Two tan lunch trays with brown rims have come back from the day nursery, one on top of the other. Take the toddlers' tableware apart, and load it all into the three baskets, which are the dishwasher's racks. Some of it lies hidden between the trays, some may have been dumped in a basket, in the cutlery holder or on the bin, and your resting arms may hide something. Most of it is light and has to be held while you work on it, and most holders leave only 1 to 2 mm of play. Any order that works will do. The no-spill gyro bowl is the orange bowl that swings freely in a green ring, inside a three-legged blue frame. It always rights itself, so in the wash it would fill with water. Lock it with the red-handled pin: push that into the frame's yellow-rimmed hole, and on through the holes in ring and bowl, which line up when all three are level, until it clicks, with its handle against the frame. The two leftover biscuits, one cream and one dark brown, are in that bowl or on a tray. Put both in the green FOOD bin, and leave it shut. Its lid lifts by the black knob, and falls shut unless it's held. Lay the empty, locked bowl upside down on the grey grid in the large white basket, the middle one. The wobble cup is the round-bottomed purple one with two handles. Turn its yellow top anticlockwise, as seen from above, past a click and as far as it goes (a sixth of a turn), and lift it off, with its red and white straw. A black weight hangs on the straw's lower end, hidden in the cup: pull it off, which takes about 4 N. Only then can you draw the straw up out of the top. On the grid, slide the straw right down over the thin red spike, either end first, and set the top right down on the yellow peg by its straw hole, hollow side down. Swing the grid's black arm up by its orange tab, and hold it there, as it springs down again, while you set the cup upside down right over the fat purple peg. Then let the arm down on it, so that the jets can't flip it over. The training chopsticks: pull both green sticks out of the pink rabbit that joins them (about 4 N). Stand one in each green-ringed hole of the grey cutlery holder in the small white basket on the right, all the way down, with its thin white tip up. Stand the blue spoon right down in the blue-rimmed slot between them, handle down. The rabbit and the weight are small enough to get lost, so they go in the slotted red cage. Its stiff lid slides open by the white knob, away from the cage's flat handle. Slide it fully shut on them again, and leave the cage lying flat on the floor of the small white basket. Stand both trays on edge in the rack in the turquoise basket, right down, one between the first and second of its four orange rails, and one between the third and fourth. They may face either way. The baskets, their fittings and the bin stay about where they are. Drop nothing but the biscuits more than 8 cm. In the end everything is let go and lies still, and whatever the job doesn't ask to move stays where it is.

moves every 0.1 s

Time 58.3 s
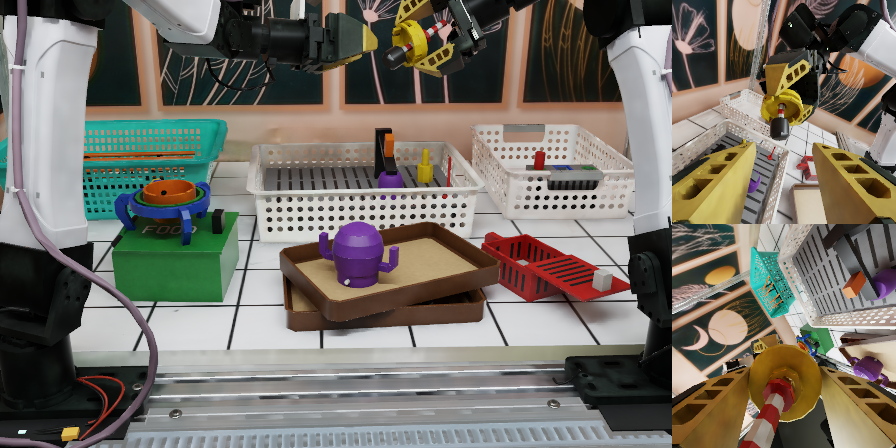C520 R524529504412547504539579452061 L511529497595511529531467411053

hold
hold
L505500501504499491500
L511500502509498482500
L515505502510497477500
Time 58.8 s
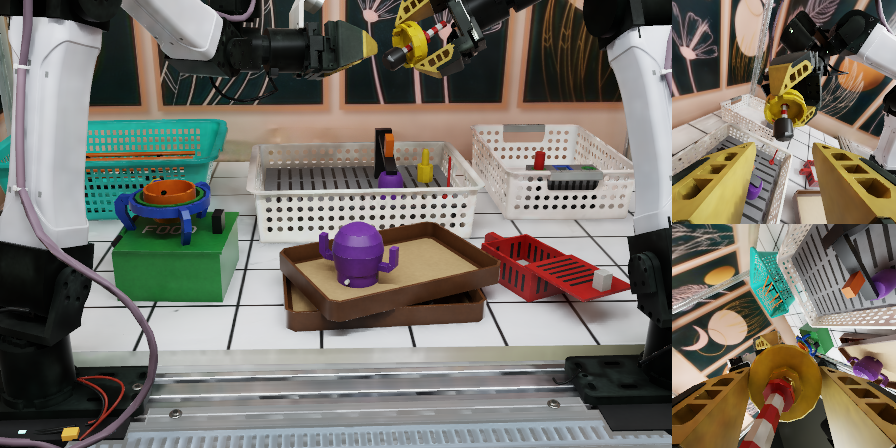C520 R524529504412547504540578452061 L512532499595504531531467411053

L517504502511496474500
L521495500512497474500
L521488499513497475500
L520479500511498481500
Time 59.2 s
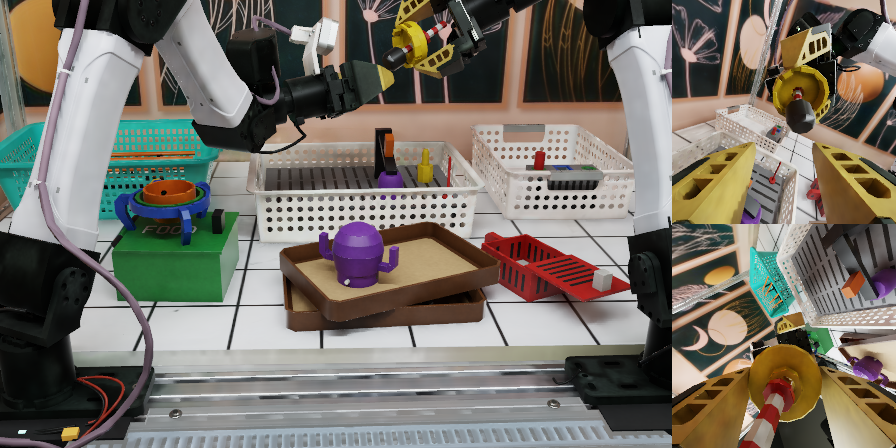C520 R524529504412547504540578452061 L518540501593487534528466410053

L520472500509499486500
L515466500508499490500
L509469499507500492500
L505482498504500495500
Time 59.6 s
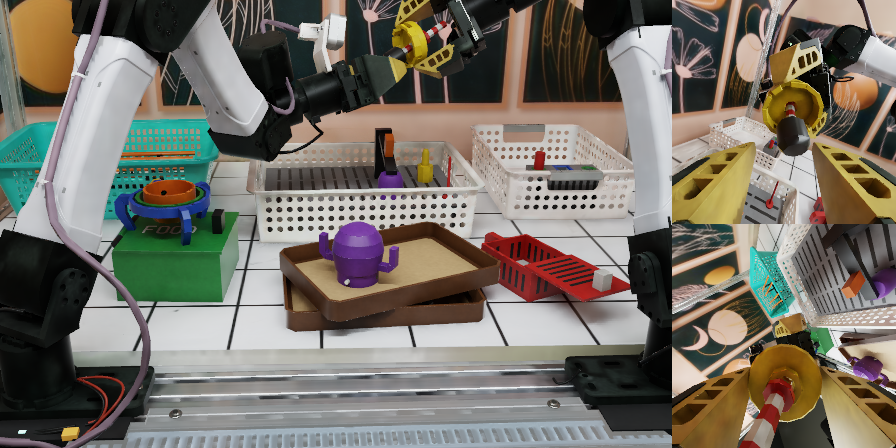C520 R524529504412547504540578452061 L522537501591476534526470408052

L504487498502500496500
L504489498501500496500
L504489498501500497500
L504491498501501497500
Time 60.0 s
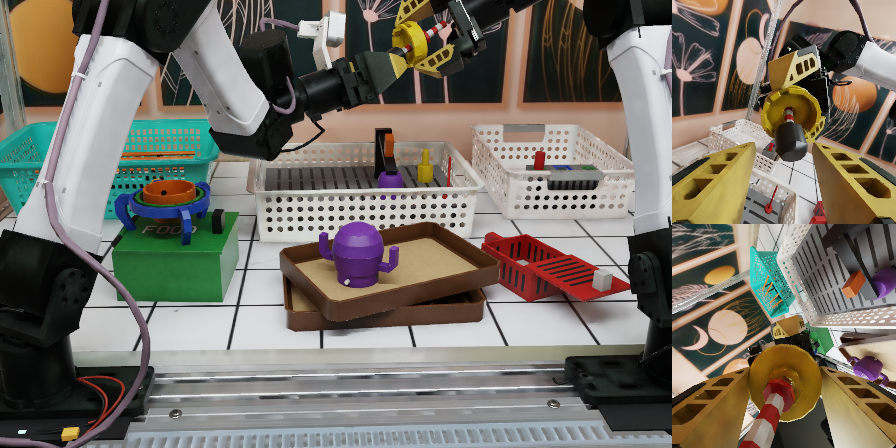C520 R524529504412547504539578452061 L522535501591475534526470408052

L504493498
L502496499
hold
L500502501
